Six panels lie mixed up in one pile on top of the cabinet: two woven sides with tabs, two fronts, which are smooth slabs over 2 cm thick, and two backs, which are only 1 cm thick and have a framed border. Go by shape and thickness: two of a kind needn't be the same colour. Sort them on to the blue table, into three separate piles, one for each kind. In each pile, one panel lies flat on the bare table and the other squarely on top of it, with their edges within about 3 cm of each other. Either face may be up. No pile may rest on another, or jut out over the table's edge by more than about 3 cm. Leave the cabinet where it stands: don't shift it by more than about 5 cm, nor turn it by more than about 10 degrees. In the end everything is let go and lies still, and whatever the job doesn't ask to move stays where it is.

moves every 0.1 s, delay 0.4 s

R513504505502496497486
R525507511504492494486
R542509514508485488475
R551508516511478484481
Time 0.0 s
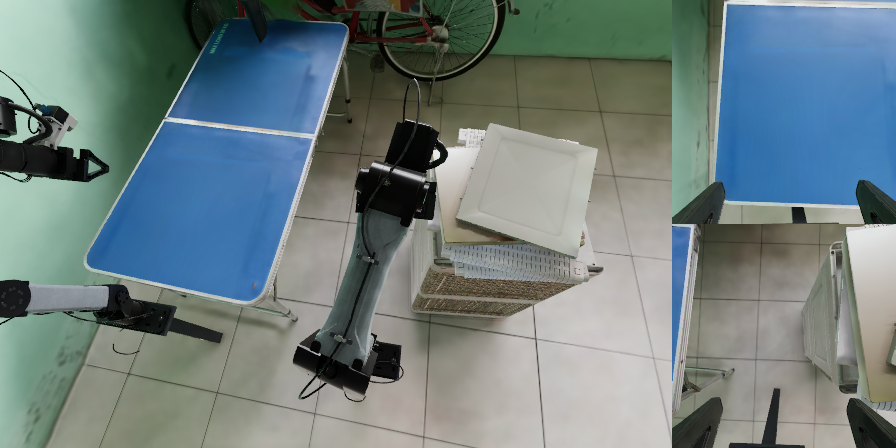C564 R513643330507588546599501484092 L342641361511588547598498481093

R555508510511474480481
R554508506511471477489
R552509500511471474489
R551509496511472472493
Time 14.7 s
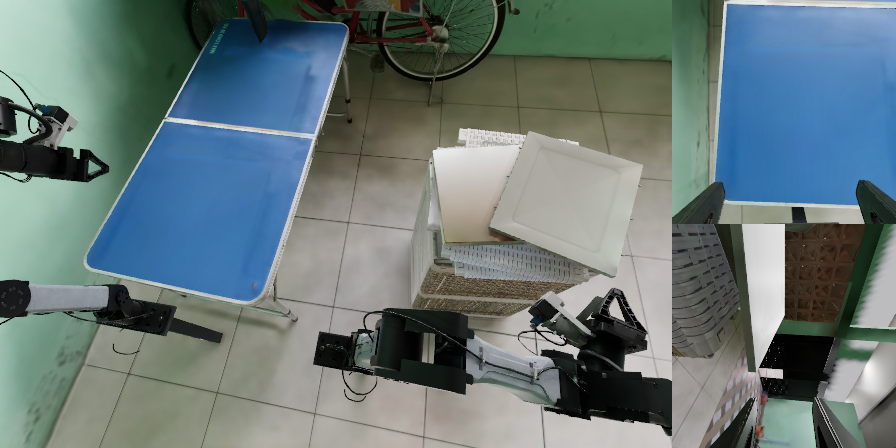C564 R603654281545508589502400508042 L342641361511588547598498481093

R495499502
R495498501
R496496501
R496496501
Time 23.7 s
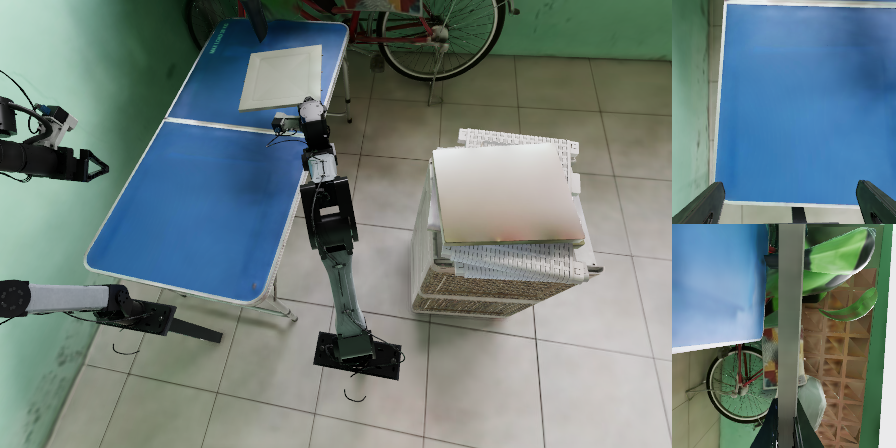C564 R456672433480511597496401510010 L341642361511588547598498481093

R430518481501499503490
R431517478501499504490
R432516476501499504490
R433517472501499504490
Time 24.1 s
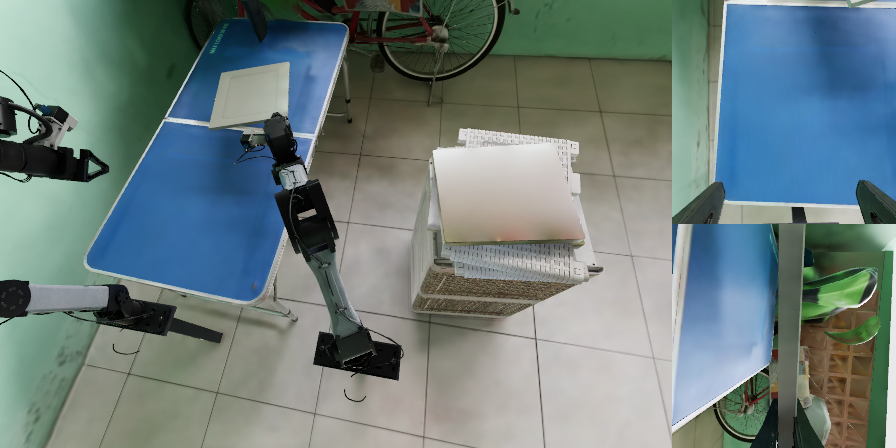C564 R430680427475513596494401512010 L341642361511588547598498481093

R434517469501499504490
R439517468501500504490
R442517467501500505490
R459520476501501505490
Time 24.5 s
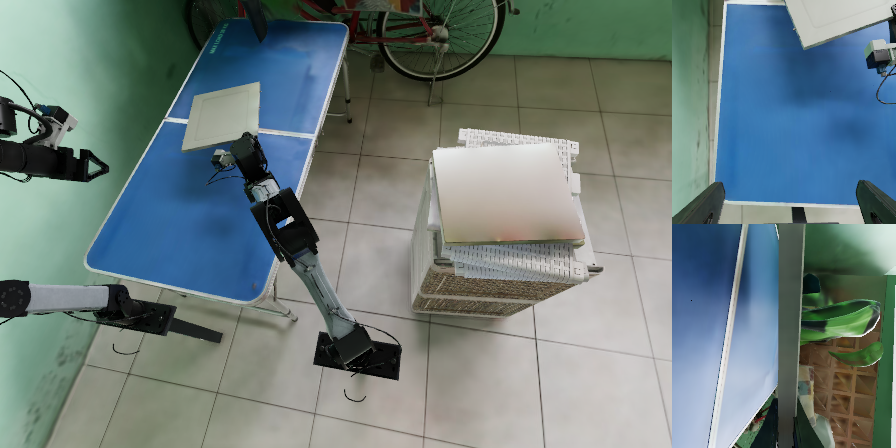C564 R403690416469516594492401514010 L341642361511588547598498481093

R473523485501502505490
R489528495501503504490
R498531501501504504490
R502528503500503503507
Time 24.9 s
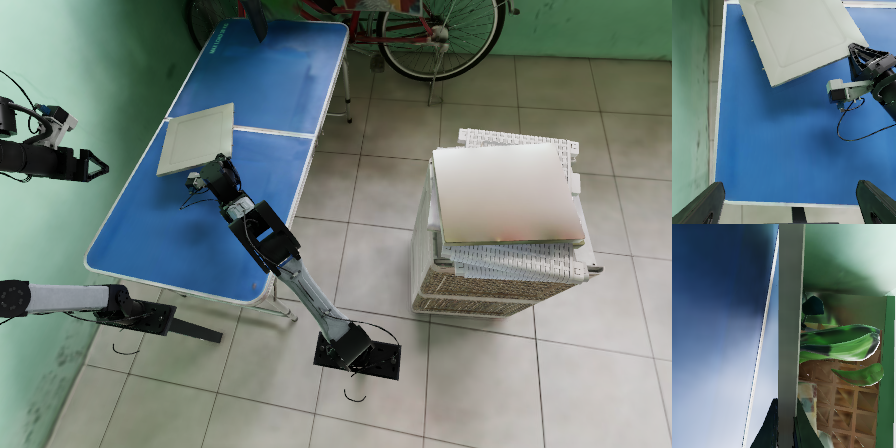C564 R385697405465517592490402515010 L341642361511588547598498481093

R503529503499503501500
R503519505495502499514
R503511507491501497509
R504508510487502497516
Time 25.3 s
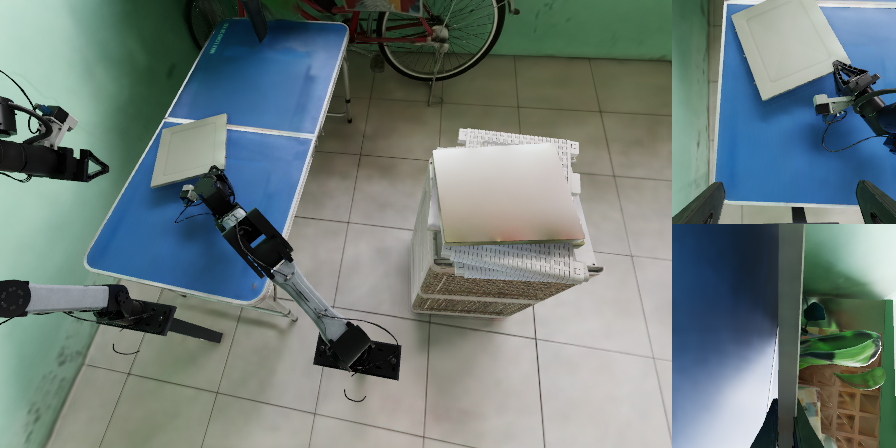C564 R382704402465515593494401513010 L341642361511588547598498481093

R507509512484502497511
R509517510481502496520
R510525508480502495514
R509523506481502496518
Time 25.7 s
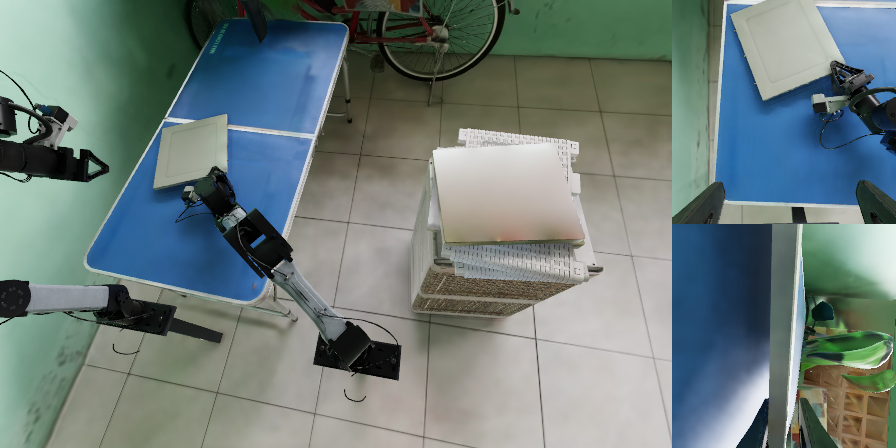C564 R381709404468528590487404525028 L341642361511588547598498481093

R508526503481502496512
R503514502489501499506
R498501500496500502500
R498502500
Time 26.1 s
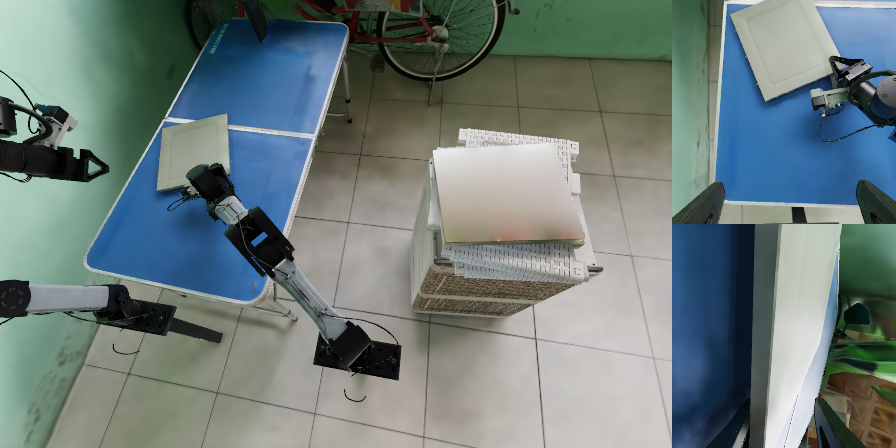C564 R383709405472546584481411542050 L341642361511588547598498481093

R498502500
R498503500
R498502500
R498503500
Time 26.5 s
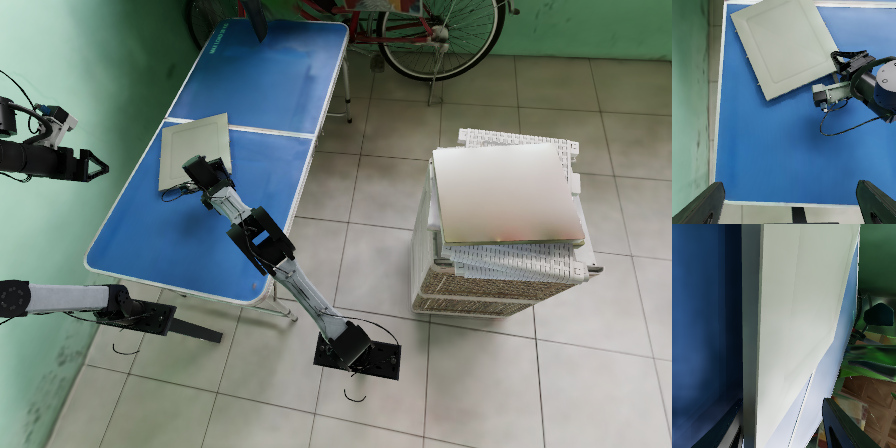C564 R383708405474553581480415549056 L341642361511588547598498481093

R498503500
R498502500
R498502500
R498503500
R498502500
R498502500
R498502500
R498502500
R499503488493499501500
R500504475488499499500
R503502468485499497500
R505501467485499497500
R503483471491499499500
R502464475496499500500
R525453490502506503500
R547446505508513505500
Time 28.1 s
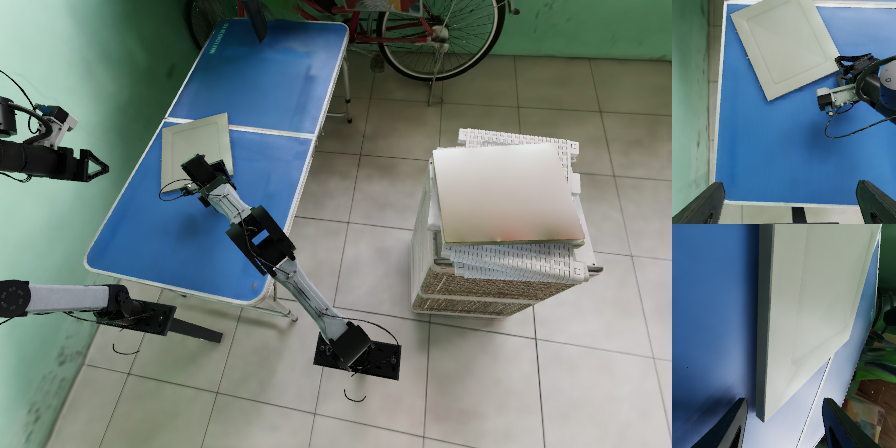C564 R387709399477565572477424561056 L341642361511588547598498481093

R568453510510519505500
R586465513510524503500
R593477508509526501500
R591480502509526500500
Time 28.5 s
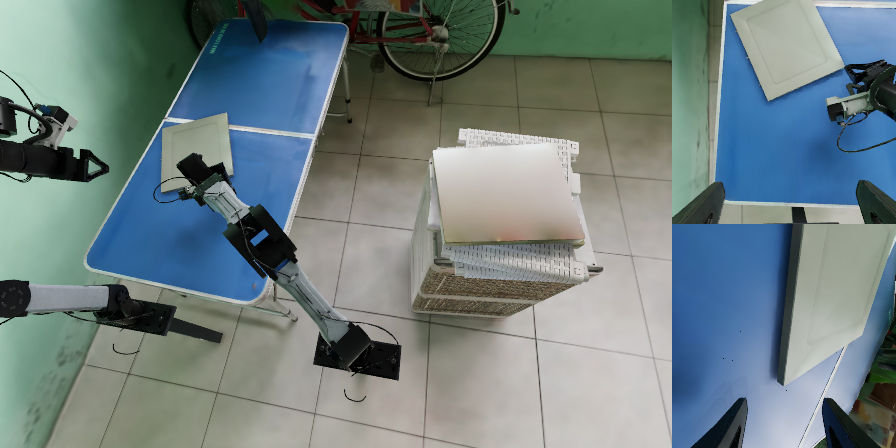C564 R392701392478568570478427564056 L341642361511588547598498481093

R587478495509525499500
R587475492510525499500
R587474488511526499500
R588475484511526499500
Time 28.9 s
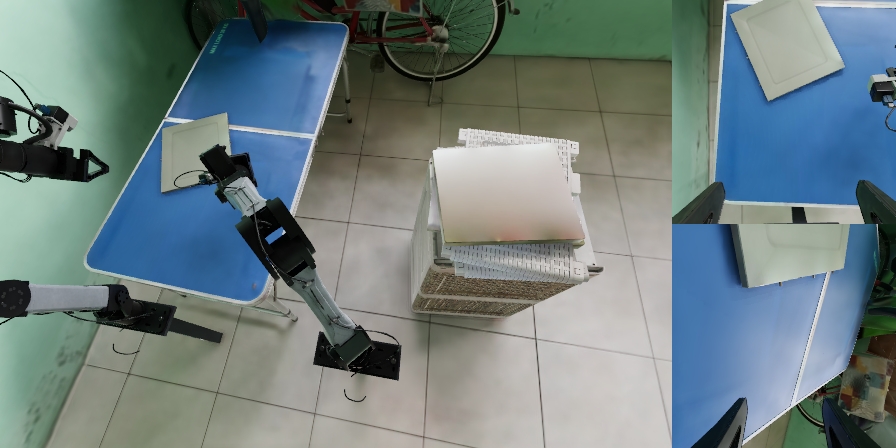C564 R419694395495561579495421561056 L341642361511588547598498481093

R587477478510526498500
R586478474510527497500
R584477469510527497500
R582477465511527496500
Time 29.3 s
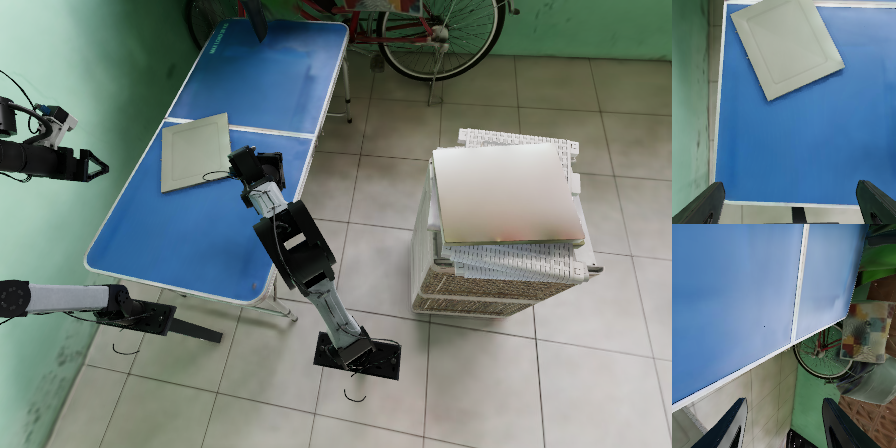C564 R445688392515554583508416553056 L341642361511588547598498481093

R581478460510527495500
R579479456510527495500
R576480451510527494500
R573480448509527494500
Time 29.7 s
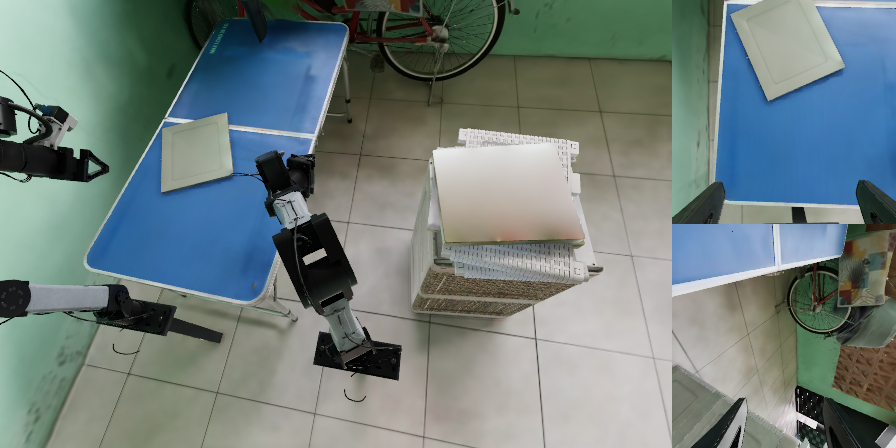C564 R471683383537547580518412543056 L341642361511588547598498481093

R570481442508527493500
R567483438506527492500
R563484433505527491496
R559484431506528491500
